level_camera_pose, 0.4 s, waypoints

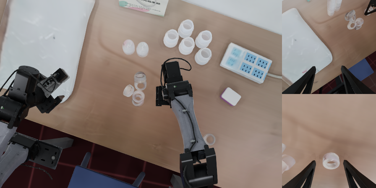R 109 1387 105, 0 100 0, 100 0 -3, 71. L -280 1245 122, 37 89 28, 62 -1 -78, 65. Camera 1412, 0 100 9, 100 0 0
R527847276500600500600500497071 L430811280537589528562499422065

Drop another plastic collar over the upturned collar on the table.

R528849276500600500600500497072 L430811280537589528562499422066
